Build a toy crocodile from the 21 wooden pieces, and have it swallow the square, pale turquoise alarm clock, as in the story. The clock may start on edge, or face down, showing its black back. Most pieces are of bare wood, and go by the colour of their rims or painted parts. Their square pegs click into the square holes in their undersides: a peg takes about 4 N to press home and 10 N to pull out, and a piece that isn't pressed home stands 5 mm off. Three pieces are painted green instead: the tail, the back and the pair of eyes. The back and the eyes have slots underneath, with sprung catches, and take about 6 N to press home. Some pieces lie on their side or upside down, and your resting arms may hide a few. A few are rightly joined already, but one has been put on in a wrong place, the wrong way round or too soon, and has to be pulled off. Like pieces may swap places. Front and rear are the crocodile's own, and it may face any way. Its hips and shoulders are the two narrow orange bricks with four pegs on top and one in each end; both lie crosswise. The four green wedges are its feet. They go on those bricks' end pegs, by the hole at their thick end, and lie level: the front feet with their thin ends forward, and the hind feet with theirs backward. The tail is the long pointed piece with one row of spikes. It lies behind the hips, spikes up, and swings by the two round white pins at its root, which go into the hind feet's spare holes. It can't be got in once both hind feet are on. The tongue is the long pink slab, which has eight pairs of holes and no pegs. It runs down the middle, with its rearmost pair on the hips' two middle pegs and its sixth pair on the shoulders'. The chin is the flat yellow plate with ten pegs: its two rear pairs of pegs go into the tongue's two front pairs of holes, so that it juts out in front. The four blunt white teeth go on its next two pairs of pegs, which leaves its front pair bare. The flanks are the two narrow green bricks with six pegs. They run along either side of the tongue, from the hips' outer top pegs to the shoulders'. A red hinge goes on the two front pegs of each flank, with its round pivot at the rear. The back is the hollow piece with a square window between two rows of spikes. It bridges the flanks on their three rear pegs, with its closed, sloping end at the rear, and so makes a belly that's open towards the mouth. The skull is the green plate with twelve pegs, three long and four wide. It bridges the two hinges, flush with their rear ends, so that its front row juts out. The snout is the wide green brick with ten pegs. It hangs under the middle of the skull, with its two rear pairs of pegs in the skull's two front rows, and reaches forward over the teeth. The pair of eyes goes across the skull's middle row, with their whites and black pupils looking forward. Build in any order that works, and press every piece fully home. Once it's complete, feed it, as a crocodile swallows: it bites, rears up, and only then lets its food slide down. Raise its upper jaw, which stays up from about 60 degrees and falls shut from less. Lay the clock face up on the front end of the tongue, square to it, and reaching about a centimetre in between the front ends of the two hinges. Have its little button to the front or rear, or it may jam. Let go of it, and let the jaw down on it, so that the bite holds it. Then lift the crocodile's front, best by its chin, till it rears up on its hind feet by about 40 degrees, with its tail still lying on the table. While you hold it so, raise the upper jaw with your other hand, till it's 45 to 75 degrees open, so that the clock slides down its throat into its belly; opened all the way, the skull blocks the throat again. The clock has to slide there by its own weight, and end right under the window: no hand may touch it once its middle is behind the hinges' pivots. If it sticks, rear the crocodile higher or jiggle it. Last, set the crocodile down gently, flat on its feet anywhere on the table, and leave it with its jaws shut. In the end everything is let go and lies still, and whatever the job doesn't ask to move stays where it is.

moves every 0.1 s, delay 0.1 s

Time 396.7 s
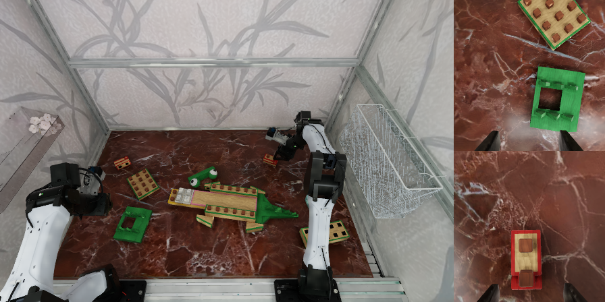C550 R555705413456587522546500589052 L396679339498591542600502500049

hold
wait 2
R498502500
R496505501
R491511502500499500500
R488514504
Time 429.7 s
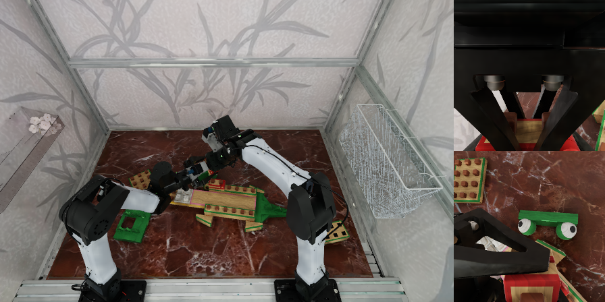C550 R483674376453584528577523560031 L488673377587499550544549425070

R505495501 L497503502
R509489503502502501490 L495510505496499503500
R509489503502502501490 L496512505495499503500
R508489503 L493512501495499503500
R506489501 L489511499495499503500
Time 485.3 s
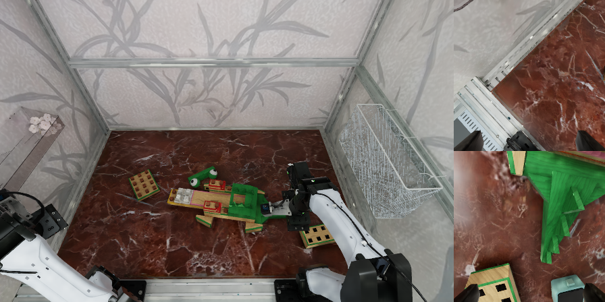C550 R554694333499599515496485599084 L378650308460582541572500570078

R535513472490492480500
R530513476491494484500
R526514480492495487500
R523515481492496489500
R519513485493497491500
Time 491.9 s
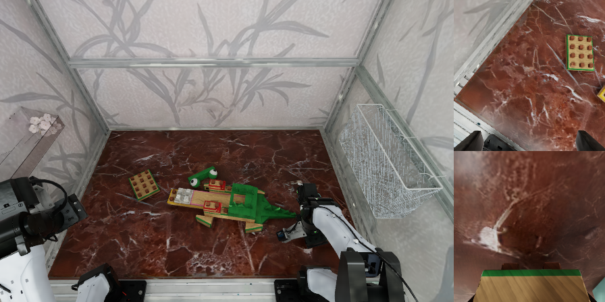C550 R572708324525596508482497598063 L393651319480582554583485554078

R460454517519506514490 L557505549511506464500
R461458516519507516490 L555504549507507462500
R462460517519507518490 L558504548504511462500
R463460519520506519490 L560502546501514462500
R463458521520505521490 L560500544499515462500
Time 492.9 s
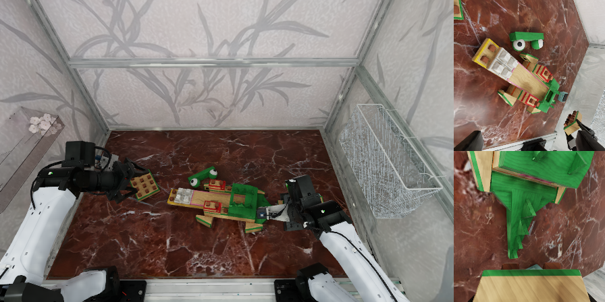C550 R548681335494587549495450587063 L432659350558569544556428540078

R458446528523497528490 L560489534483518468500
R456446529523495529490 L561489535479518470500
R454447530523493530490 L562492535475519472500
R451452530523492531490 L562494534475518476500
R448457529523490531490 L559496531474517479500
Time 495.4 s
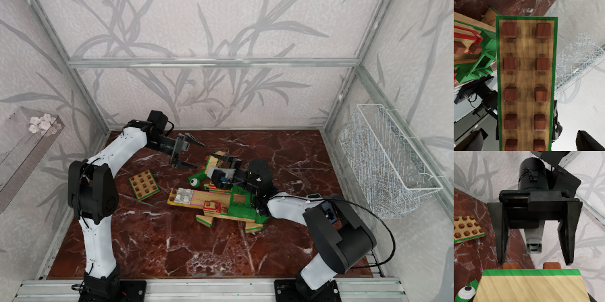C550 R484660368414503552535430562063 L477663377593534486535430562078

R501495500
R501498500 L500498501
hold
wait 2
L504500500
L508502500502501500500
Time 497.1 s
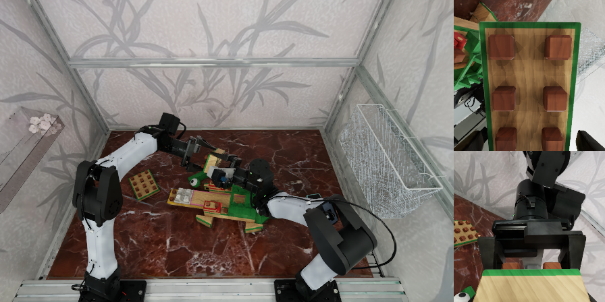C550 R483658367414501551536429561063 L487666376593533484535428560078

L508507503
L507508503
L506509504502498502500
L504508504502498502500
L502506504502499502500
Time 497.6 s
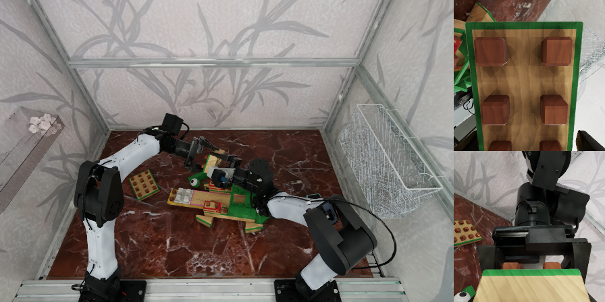C550 R483658367414501551536429561063 L489667376593533484535428559078

L501503504502499502460
L501502504502499502460
L501502504502499502460
L501502504502499502460
L501502504502499502460
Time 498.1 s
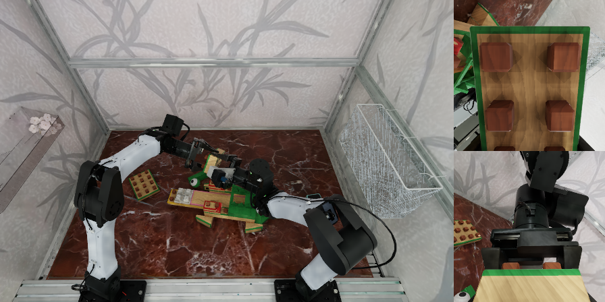C550 R483658367414501551536429561063 L489667376593533485536428559063

L501502504
L500502504
L500502504
L500502503
L500502503
L500502502
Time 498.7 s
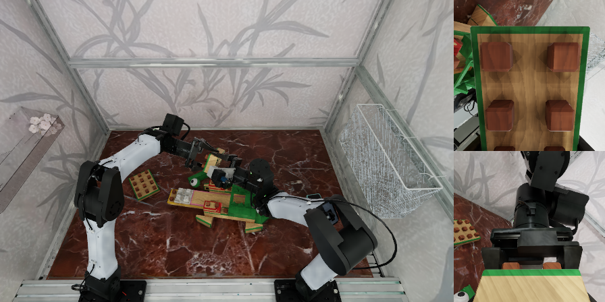C550 R484657367414501552536429560063 L490667376593534485536428559063

L500502502
L500502502
L500502502
L500502502
L500502502
L500502502
L500502502
L500502502
R500501500499500501516 L500502502
R500501500499500501516 L500502501
R500501500499500501515 L500502501
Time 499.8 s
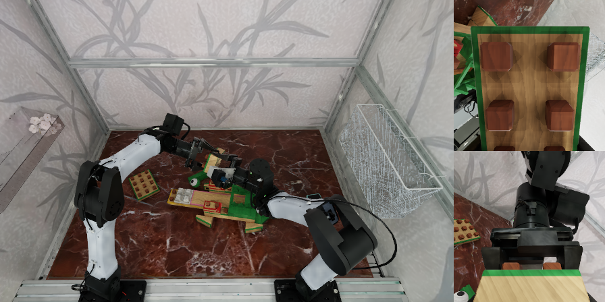C550 R484657367415501552536428560063 L490667376593535485536427559063

R501504501 L500497496498502497490
R501507502 L500493493497502496490
R501507501 L501492493497503496490
R505507499 L501492493497503496490
R509507497 L500493493497502496490
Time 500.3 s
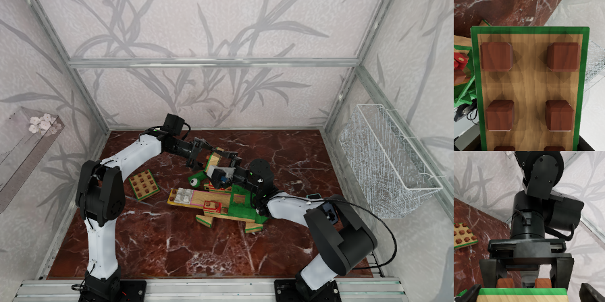C550 R483656367414498552537429559078 L490670378592538488537427557063

R516507492 L500495495498501497490
R522507487 L500497496
R526506485 L499498497
R525505484 L499499498
R519508487497498498500 L493503503501498503490
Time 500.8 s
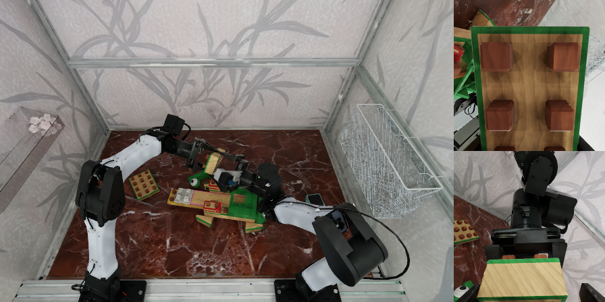C550 R490656364415498552538429559078 L490669377593535486536428559063

R514510490497498497500 L487509507503497507490
R517515490493500497500 L477515513507495512490
R522520489490502496500 L467522521511493517490
R522520490490503496500 L468520523512493516490
R527521490485507496500 L467521525514494519490
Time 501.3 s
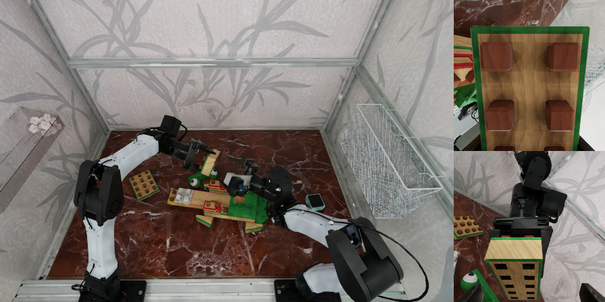C550 R497656360416500554538430560078 L485673379590542490539429558063

R532526490480510495500 L466523526516495522490
R527526493481509495500 L474519521513496518490
R528527494480512496500 L471523522513496521490
R530533495477514495500 L467527523512496523490
R536535494474517495500 L463529525513496527490
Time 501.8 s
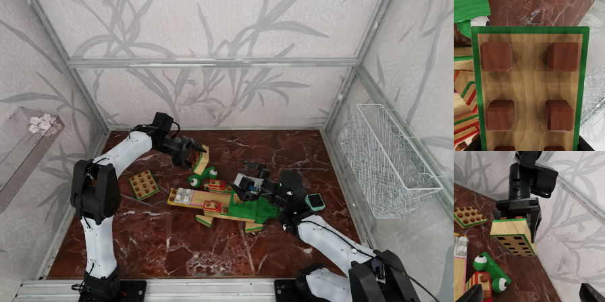C550 R506657356421509561543438565078 L475677386582557502549428550063

R538531493474518496500 L460530528514496529490
R536533493473519496500 L458532528513497531490
R535534493472519496500 L458534527512498532490
R535530493473519497500 L457534526510499533490
R535524494474520497500 L455533526509500534490
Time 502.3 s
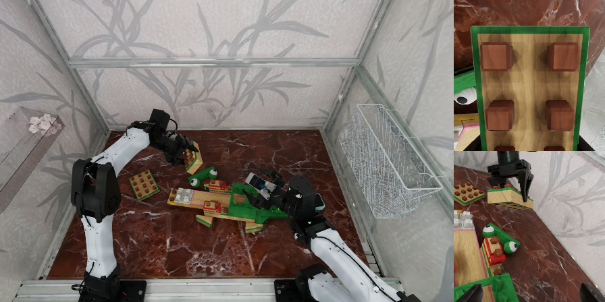C550 R519663353435527571556454569078 L465684394563576515566437541063

R534520493476520498500 L454532526508501535490
R533519492477520498500 L452531525508501535490
R534520491477520499500 L450531523506502535490
R534520491477520499500 L449530523505502536490
R533518490477521499500 L447530525504503536490
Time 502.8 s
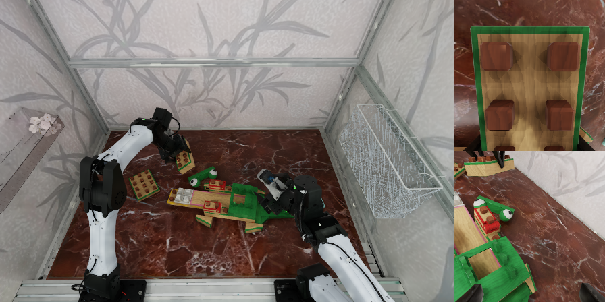C550 R530667351453545576572470563078 L453692402537590523584457534063

R532517489478520499500 L445530525503503537490
R532516488478520499500 L445531525501504535490
R533517488479520500500 L445532526500505533490
R525515490483515500500 L455525518499504526490
R525514489483515500500 L463527510499502521490
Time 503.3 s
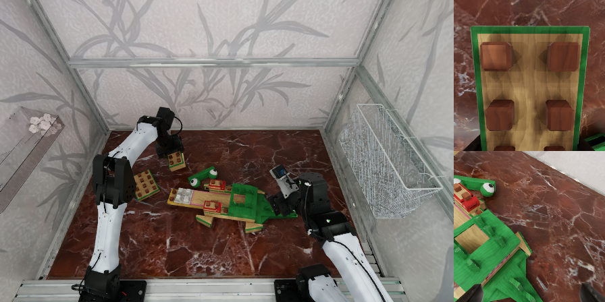C550 R541669348470561573586483549078 L441702412510596526595483527063

R526514489482516500500 L471529503498502517490
R530513489481518500500 L479524503499501514490
R532514487480519500500 L481521502499500512490
R533516485480519500500 L483517502499500511490
R534516484480519500500 L484514502499500510490
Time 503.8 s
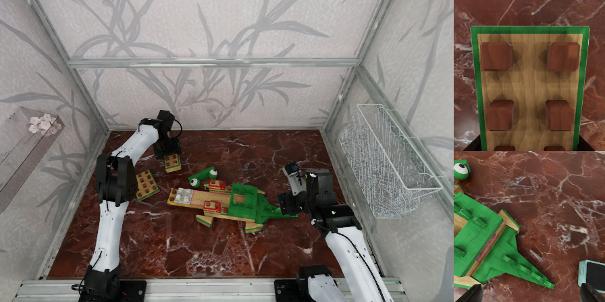C550 R551672346483573566594493532078 L437707414503597526596491525063

R535515485481518501500 L484513502499500510490
R533513486483517501500 L484513501499499510490
R525510488486513500500 L485511501499499509490
R519508488489509500500 L488507501500499507490
R517507489490507500500 L491502501500499505490
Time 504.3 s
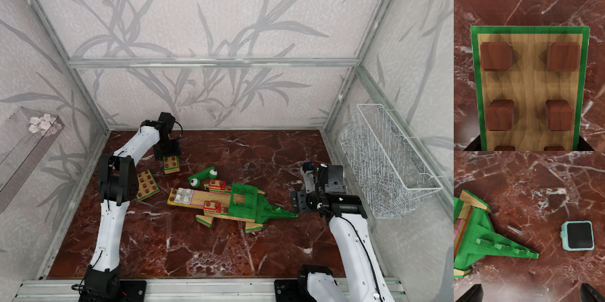C550 R563677343496585553599499510078 L435710414497597525597496525063

R516507490491506500500 L494500501
R513506491492504500500 L497499500
R510506491492503500500
R510505492493502500500
R509505492493502500500
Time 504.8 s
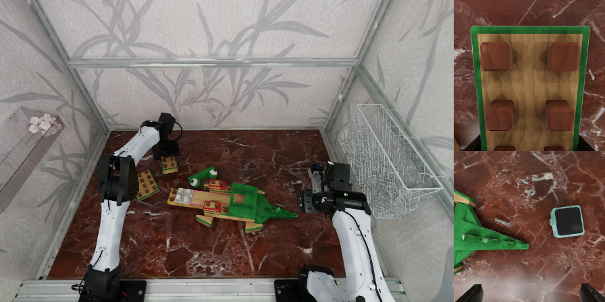C550 R569678341499588547600500501078 L433710414493597525597500525063

R509505492493502500500
R506504492494500500500
R504503493495499500500
R502503494496498499500
R500502495496498500500
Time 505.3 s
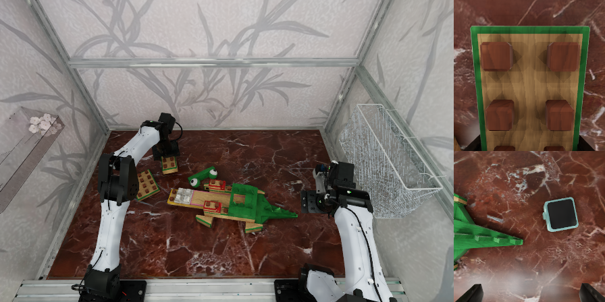C550 R572679340501590544600501497078 L433711414493597525597500525063

R500502495497497500500
R500502495497497500500
R499502496497498500500
R498501498
hold
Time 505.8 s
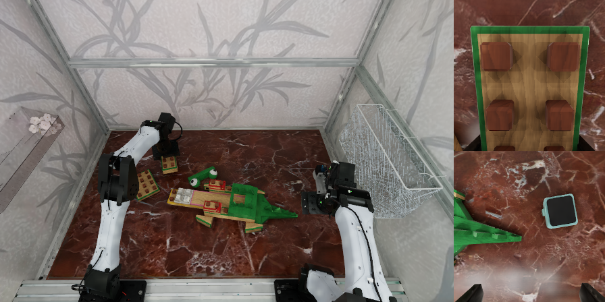C550 R572680339501591542600500498078 L433710414493597525597500525063

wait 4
L500502500
L500505500
L500509499
L501513498
L501517498499500500490
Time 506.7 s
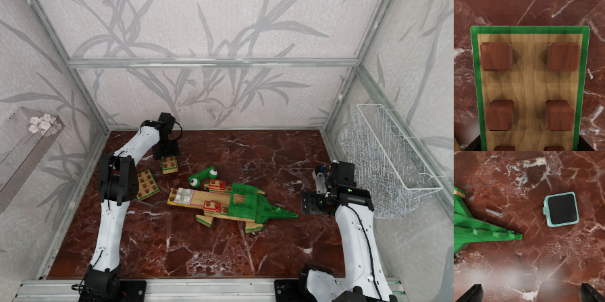C550 R572680339500591541600500498078 L433710414494597525597500525063

L501517497
L501515499499499500490
L501514498
L501513497
L501511497
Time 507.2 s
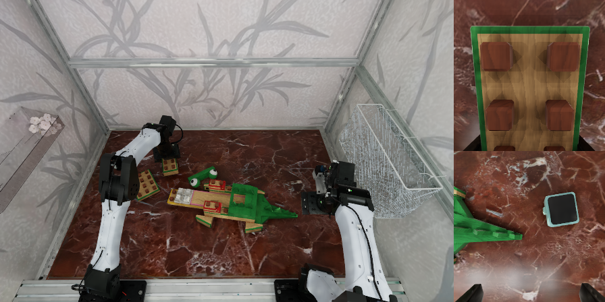C550 R572680339500591541600500498078 L433714414494597524597500525063

L501509498
L501507498
L501507498499500500520
L501507498499500500520
L501507497499500500518
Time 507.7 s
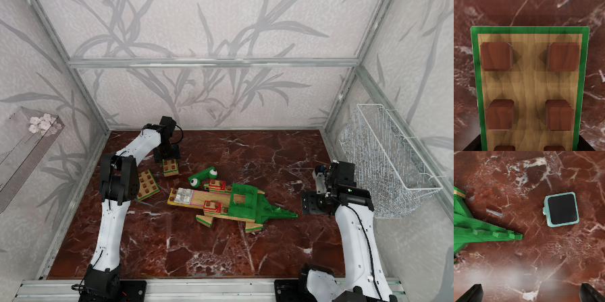C550 R572680339500591541600500498078 L433715414494597524597500525072

L501507497
L500507496
L501505496
L501500496
L501497495
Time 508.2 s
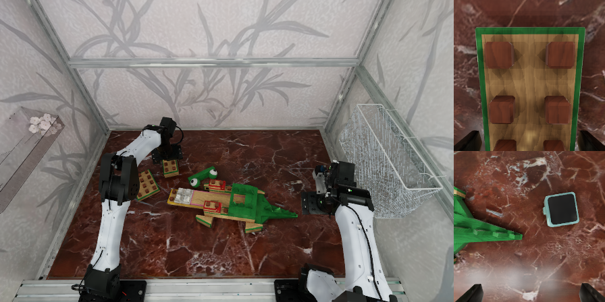C550 R572680339500591541600500498078 L433716413494597524597500526081

L500488494499500500500
L500479493
L499464492500499500512
L499450491502498500512
L492444483504494499507
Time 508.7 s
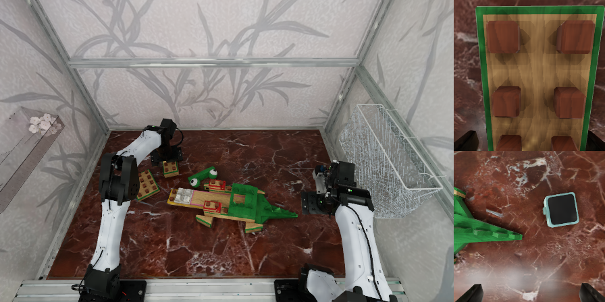C550 R572680339500591541600500498078 L432717411493598519596502526090

L485441476507491499500
L482447473508491499500
L480460472508490500500
L476473474507489500500
L473482471506488501500
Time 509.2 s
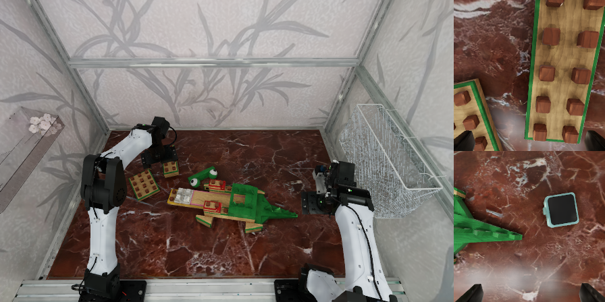C550 R572680339500591541600500498078 L428705399492598520594500534093

L473481470505488501500
L475476473506489501500
L479473478507491501500
L481475482507492501500
L486479489506494501500
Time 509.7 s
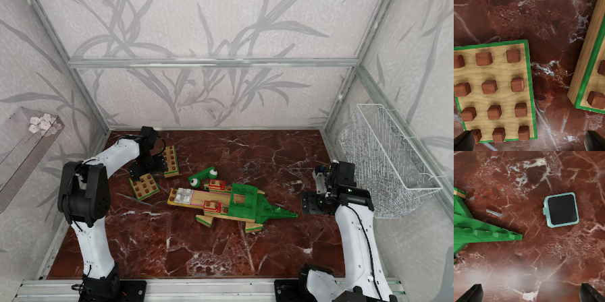C550 R572680339500591541600500498078 L420704385490598518589501546093

L487484491505495502500
L488488493505496502500
L487489491505497502500
L487487493505497502500
L488485496506497502500
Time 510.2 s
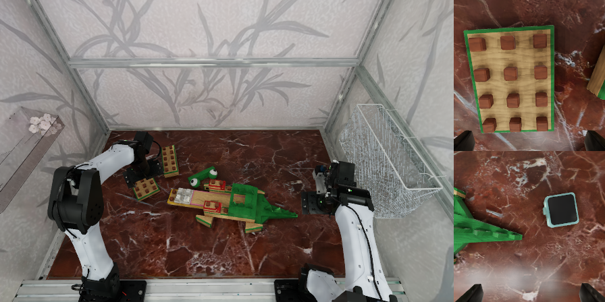C550 R572680339500591541600500498078 L417705380489598517587501550093

L490484498506497502500
L490486496505497502500
L490486496505497502500
L490486497505498502500
L492485499505498502500
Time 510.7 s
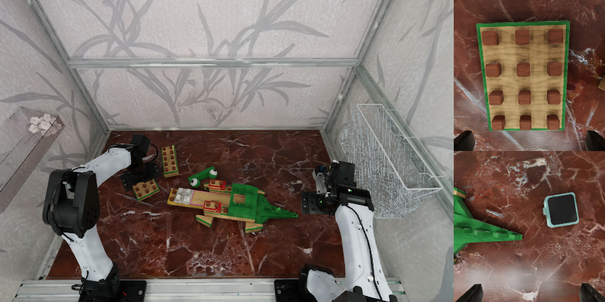C550 R572680339500591541600500498078 L415705377488598518585501552093

L493484502505499502500
L494484503505499502500
L494484502504499502500
L494484502504499502500
L495486501504499501500
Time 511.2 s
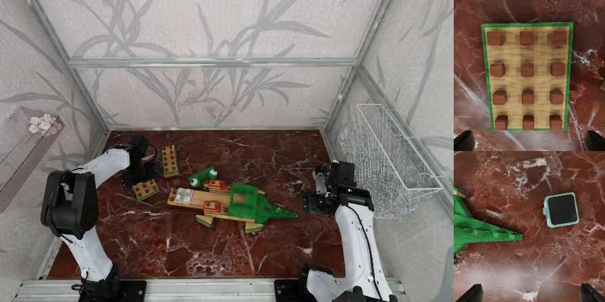C550 R572680339500591541600500498078 L414705377488597519585500553093

L497491500
L498497499
L500501499
L500503498
L500503498
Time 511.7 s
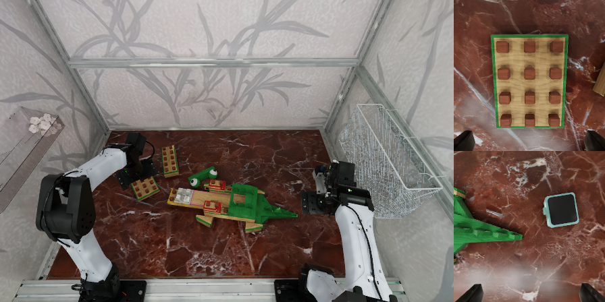C550 R572680339500591541600500498078 L412701377487596523584499554093

L500503498
L500503498
L500502499
L500502499
L501502499
L501502499
L501502500
L500506501
L500510503
L499518505
L498525509
L498522509
L499520510
L500516510
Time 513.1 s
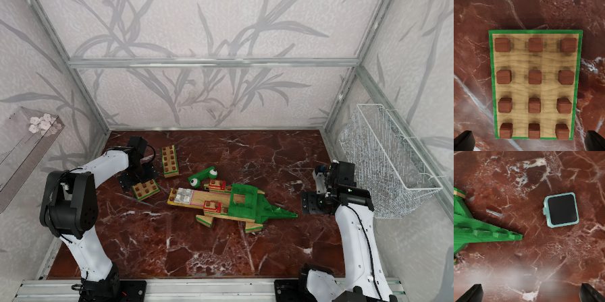C550 R572680339500591541600500498078 L411707377486597520584501554093

L500516510
L500514508
L500513508
L501512508
L501513507
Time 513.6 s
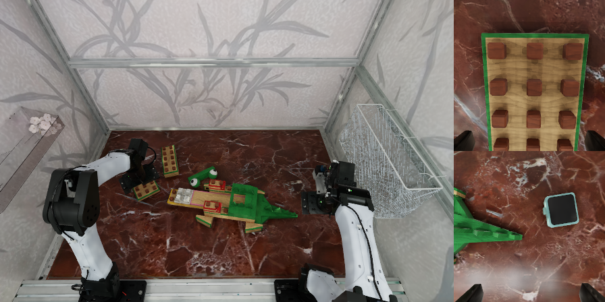C550 R572680339500591541600500498078 L411711379486597521584500555093

L501513505
L500512505
L500510506
L501508506
L501508505
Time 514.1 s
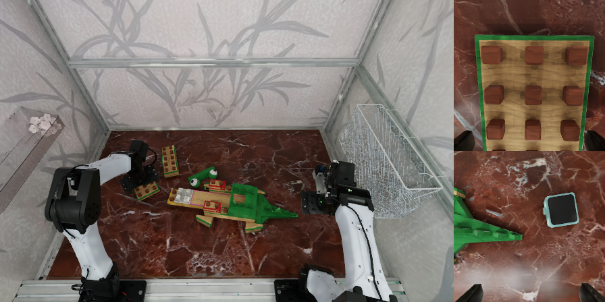C550 R572680339500591541600500498078 L411714379486597521584500555093

L502507504
L502506503
L502506503
L502505503
L502505503500502500460
